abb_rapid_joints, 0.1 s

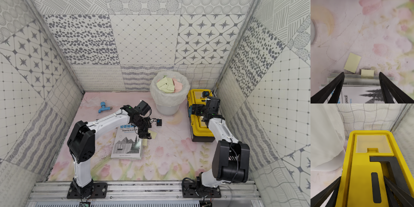R joints -8 86 58 -8 -6 -5, 439 -356 176, 80 -3 -60, -4 -100 0, 86. L joints -39 113 92 -52 17 47, 296 -26 109, -1 -43 -90, -100 0 1, 77. Camera -113 -58 887, 63 0 -77, -1 -100 0
T_ROB_R: MoveAbsJ [-8.0,86.3,58.2,-8.4,-5.6,-4.7], vmax, fine, tool0;
T_ROB_R: g_MoveTo 86.2;
T_ROB_L: MoveAbsJ [-39.2,112.8,91.8,-51.6,16.9,46.7], vmax, fine, tool0;
T_ROB_L: g_MoveTo 76.7;

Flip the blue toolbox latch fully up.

T_ROB_R: MoveAbsJ [-2.0,75.5,53.0,-5.0,7.3,2.9], vmax, fine, tool0;
T_ROB_R: g_MoveTo 45.3;
T_ROB_L: MoveAbsJ [-37.3,114.1,87.1,-34.4,27.6,42.3], vmax, fine, tool0;
T_ROB_L: g_MoveTo 62.5;
